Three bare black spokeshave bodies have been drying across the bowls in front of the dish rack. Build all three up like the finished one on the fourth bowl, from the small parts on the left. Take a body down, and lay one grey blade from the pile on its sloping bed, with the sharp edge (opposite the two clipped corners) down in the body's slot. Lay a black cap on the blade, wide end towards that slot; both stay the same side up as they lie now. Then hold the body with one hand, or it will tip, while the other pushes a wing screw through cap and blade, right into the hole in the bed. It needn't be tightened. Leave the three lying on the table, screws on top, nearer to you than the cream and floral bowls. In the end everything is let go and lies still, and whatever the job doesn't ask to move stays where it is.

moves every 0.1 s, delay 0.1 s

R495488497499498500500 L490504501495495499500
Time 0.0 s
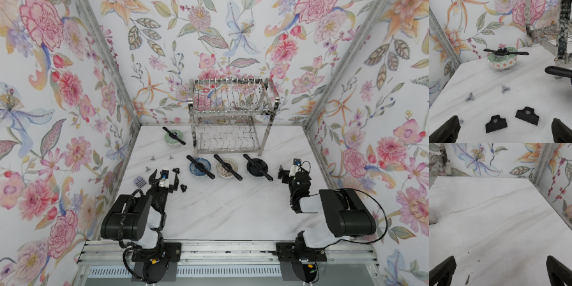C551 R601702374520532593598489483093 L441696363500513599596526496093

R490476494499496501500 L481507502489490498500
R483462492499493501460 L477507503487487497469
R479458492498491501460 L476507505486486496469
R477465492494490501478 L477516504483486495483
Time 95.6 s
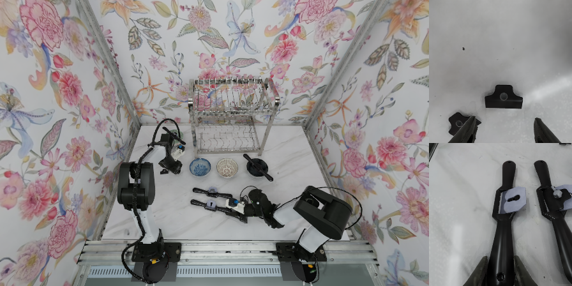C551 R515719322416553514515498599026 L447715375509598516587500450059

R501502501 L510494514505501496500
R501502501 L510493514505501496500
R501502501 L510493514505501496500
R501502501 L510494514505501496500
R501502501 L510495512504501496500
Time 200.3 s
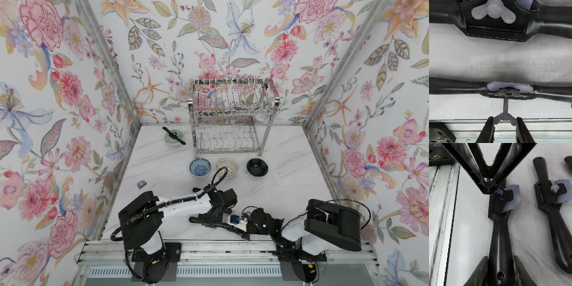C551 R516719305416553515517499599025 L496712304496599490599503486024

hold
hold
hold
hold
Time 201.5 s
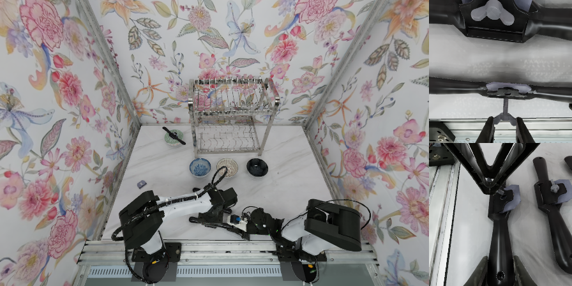C551 R516719305416553515517499599025 L496712304496599489599503487024

hold
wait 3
L501501501
L502500501
hold
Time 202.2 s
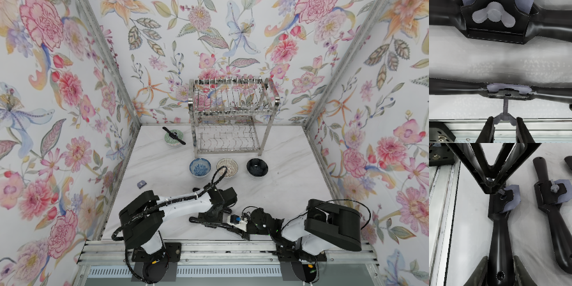C551 R516719305416553515517499599025 L496712304496599489599503487024

hold
L502500501
L502500501
hold
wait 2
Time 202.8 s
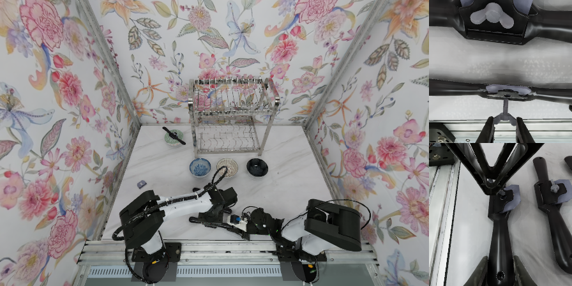C551 R516719305416553515517499599025 L496712305496599489599502487024

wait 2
L500501500
L500503500
L500504500
L499505500
L499506500
L498505499
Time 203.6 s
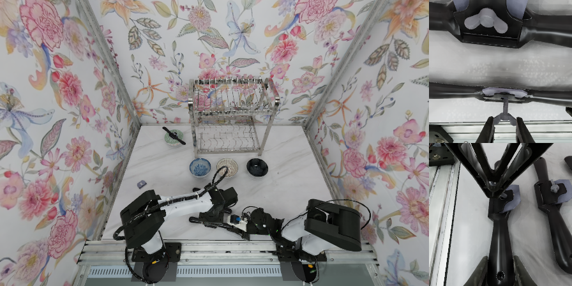C551 R516719305416553515517499599025 L497713305497599489599502487024

L498505499
L498505499
L498505499
L498505499
L497505499
L497504499
L498503499
L498500499
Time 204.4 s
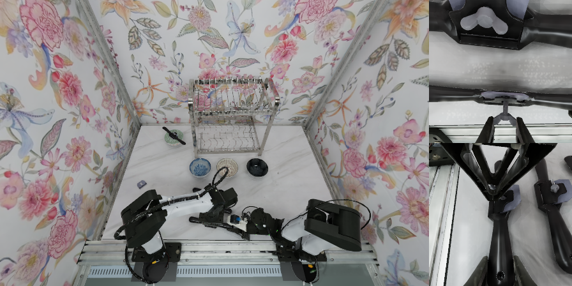C551 R516719305416553515517499599025 L497714305497599489599502487024

L498500499
hold
hold
hold
hold
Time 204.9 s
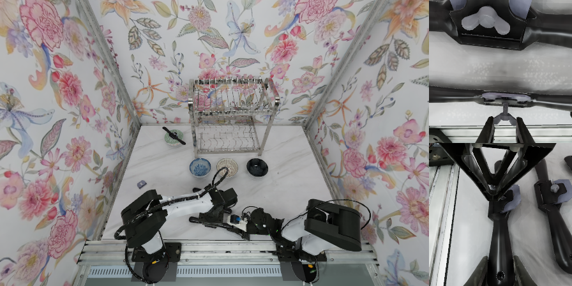C551 R516719305416553515517499599025 L497714305496599489599502487024

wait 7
L499500502
L498502504
L498501505
L499500505
L500499503
L500498503
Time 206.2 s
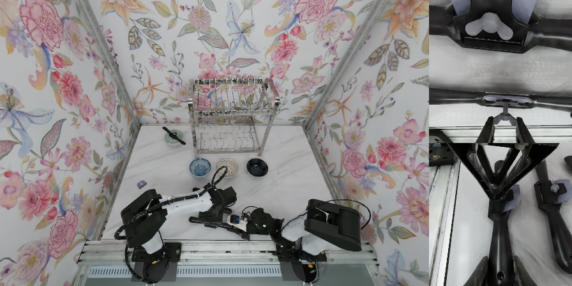C551 R516719305416553515517499599025 L496714306497599489599501487024

L500498503
L500498502
L500498503
L500498503
L500498502
L500498502
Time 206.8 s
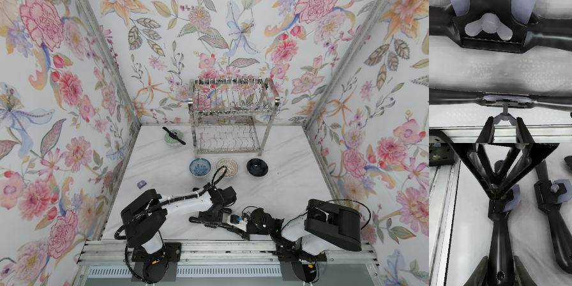C551 R516719305416553515517499599025 L496714306497599488599501486024

L500499502
hold
hold
hold
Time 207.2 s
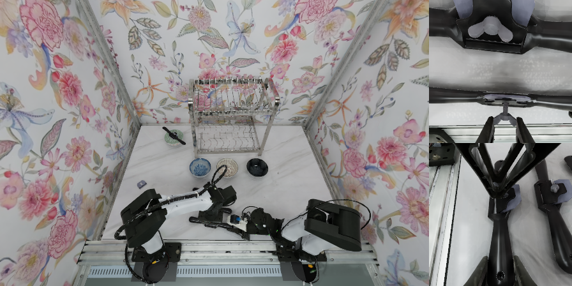C551 R516719305416553515517499599025 L496714306497599488599501487024

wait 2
L500502500
L499503500
L499503500
L499504500
L499505499
L499505499
L499505498
L498506496
L498507496
L498507495
L498508495
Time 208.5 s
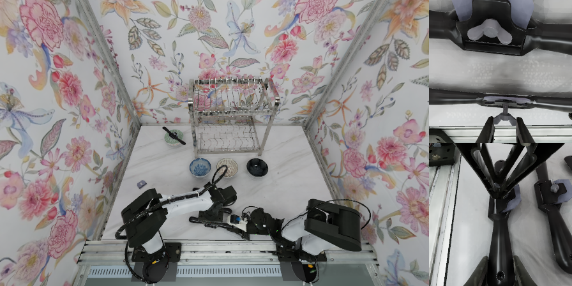C551 R516719305416553515517499599025 L496714306497599489599502486024

L498507496
L498506498
L498506499
L499506500
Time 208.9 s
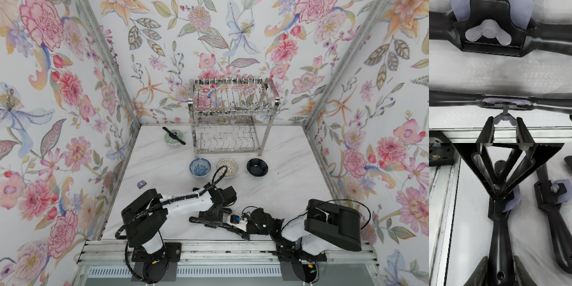C551 R516719305416553515517499599025 L497714306497599489599502486024

L499505499
L498504498
L498504498
L498504498
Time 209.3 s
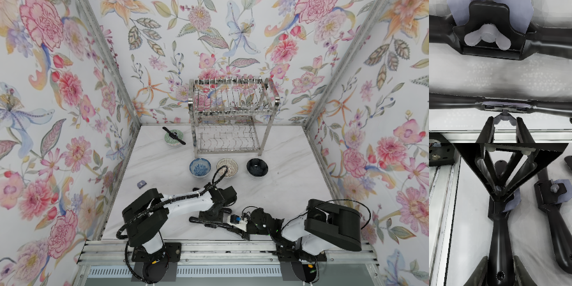C551 R516719305416553515517499599025 L497715307497599490599502486024

L498504498
L498504498
L498503498
L498503497
L497503497
L498503498497500501490
L498504500495500501490
L498504500493500502490
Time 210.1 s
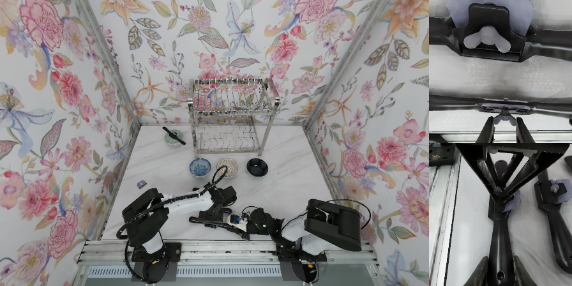C551 R516719305416553515517499599025 L497715307498599489599501487024

L499504501491501503490
L499504501491502503490
L499504502491502503490
L499504501494502502490
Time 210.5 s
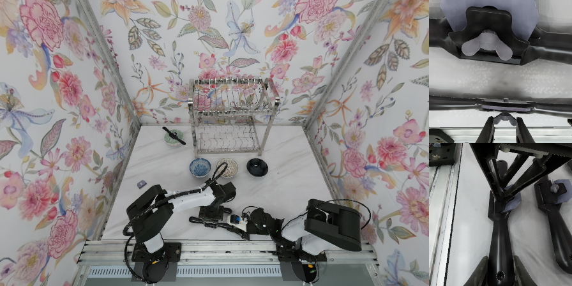C551 R516719305416553515517499599025 L497715307497598481599501488024

L499505501497502502490
L499505501
L499505501
L499505501
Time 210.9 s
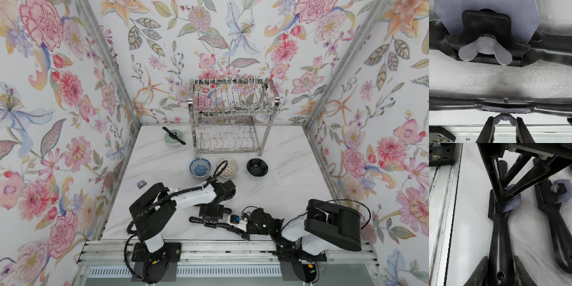C551 R516719305416553515517499599025 L497715308496597477599501487024

L499505501
L499505501
L499505501
L499505501
L499505501
L499502500500500501514
R500500499 L499500500500500500511
R499499499500500500527 L499500499500500500508
R500499500500500500527 L502498500
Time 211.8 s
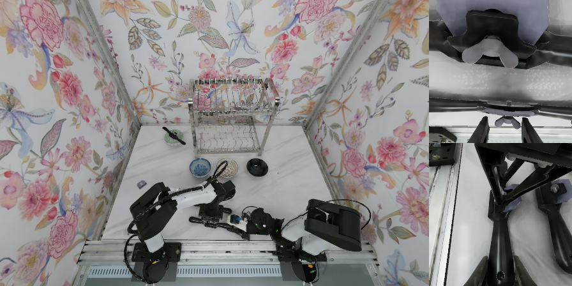C551 R516719305417553515517499598028 L496716308495597477599502487035

R499500499499500500523 L503497500
R499500498 L503497500
R498500497 L503497500
R498500497 L503497500
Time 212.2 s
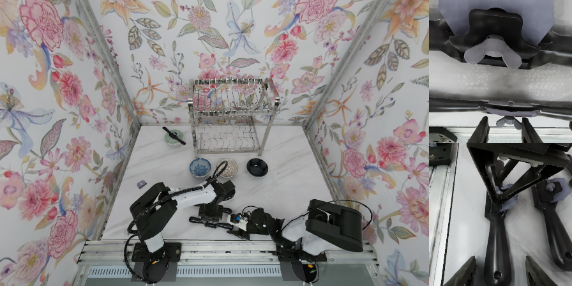C551 R516719305417553517519499598051 L496716307495597477599502487035

R498500497 L503495500
R498500497 L503492500
R498491497 L502484500
R498481497 L503475500
R499474497 L498465500
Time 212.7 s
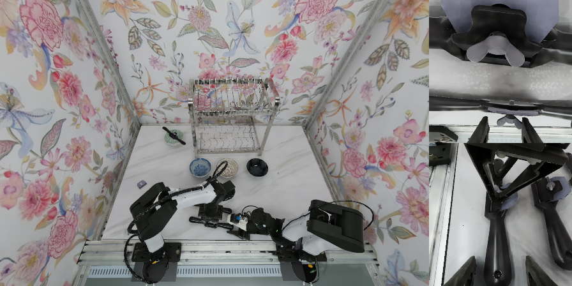C551 R517719305418555516519500598051 L496715307494597476599503487035

R495465500502498504500 L494458500
R498452502503498507500 L483453497
R502441503505498510500 L475452494
R508432503506497512500 L469452492
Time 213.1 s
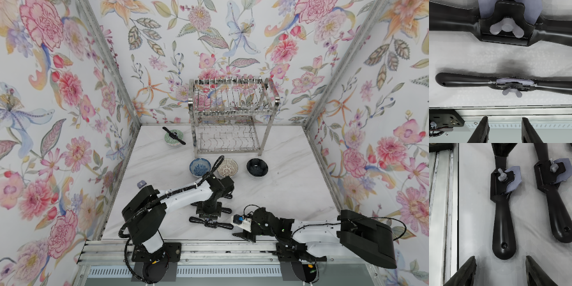C551 R523717302423563514520502598051 L494705307496597477599501488035

R514434502505497512500 L467452491
R507451501504496509500 L477465493
R497465499503495508500 L487478495
R488473499504495508500 L494489496
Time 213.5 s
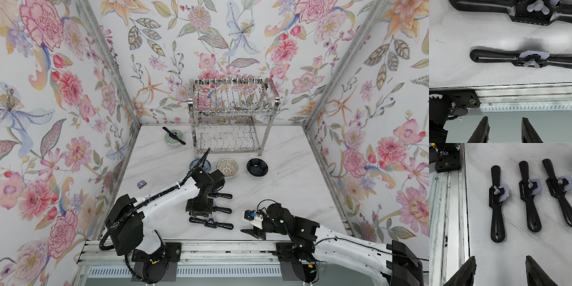C551 R531705303421560516521501598051 L485694306496597478599501489035

R483468504506496511500 L498492498
R478460508508497516500 L500493500
R476456510509497517500 L501493500
R476457509509497517500 L502494501
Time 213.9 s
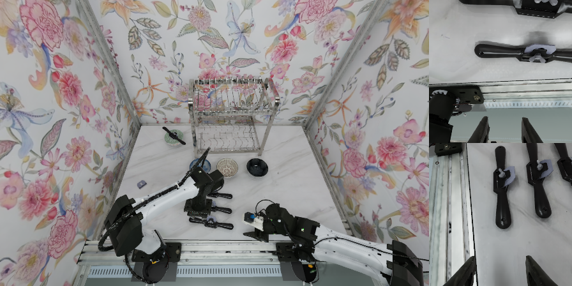C551 R533708301425565512520504598051 L484693305495597477599502487035

R479463509509498516500 L501495501
R484472508508499513500 L501497500
R488480507506499510500 L500498500
R490484506505500508500
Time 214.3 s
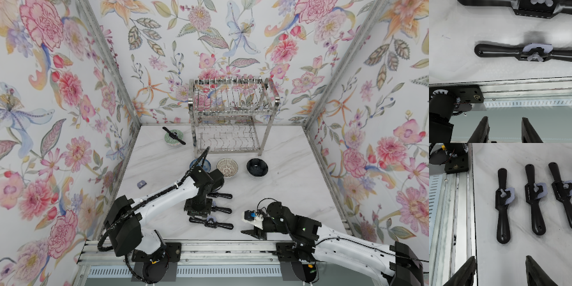C551 R529701302419558513517502599051 L484692305495597477599502487035

R492488505504500506500
R494491505503501505500
R497495503502501503500
R499498502
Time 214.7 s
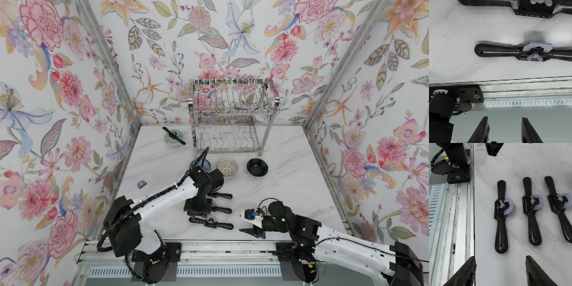C551 R527698303416553514517499599051 L484691305496597477599501487035

hold
R501503501
R502503500
R502503500
R502503500
R502503500
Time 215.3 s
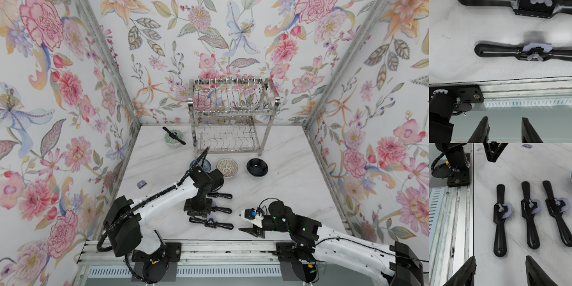C551 R527697303416551515517499599051 L484691305496597477599501487035

R502503500
R501503500
R501504499
R501503499
R501503499
R501503500
R501503499
R501503499
R501503499
R501502500
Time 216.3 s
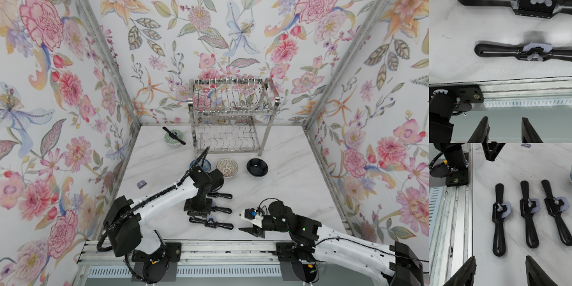C551 R527697303416552516517498598051 L484691305496597477599501487035

hold
hold
hold
hold
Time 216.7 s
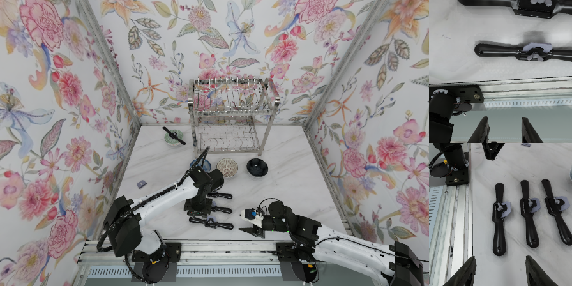C551 R527697303416552516517498598051 L484691305496597477599501487035

done
